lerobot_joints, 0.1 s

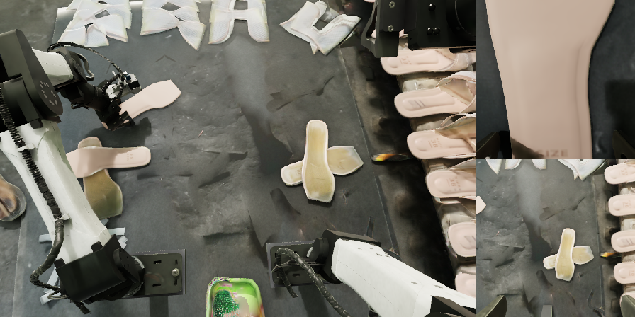R joints -13 76 98 -84 -5 -12, 268 -232 503, 47 -2 -88, 0 -100 2, 94. L joints 21 157 102 -33 20 80, 450 295 15, 14 -31 -94, -87 -50 3, 93. Camera 46 -8 749, 30 -5 -95, -6 -100 3
{"right_j1.pos": -13.2, "right_j2.pos": 75.9, "right_j3.pos": 97.8, "right_j4.pos": -84.2, "right_j5.pos": -5.1, "right_j6.pos": -11.8, "right_grip.pos": 100, "left_j1.pos": 20.8, "left_j2.pos": 157.2, "left_j3.pos": 102.2, "left_j4.pos": -33.3, "left_j5.pos": 19.8, "left_j6.pos": 80.4, "left_grip.pos": 99}

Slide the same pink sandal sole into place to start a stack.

{"right_j1.pos": -13.2, "right_j2.pos": 75.9, "right_j3.pos": 97.8, "right_j4.pos": -84.2, "right_j5.pos": -5.1, "right_j6.pos": -11.8, "right_grip.pos": 100, "left_j1.pos": 20.6, "left_j2.pos": 157.4, "left_j3.pos": 102.1, "left_j4.pos": -32.2, "left_j5.pos": 19.3, "left_j6.pos": 80.3, "left_grip.pos": 100}
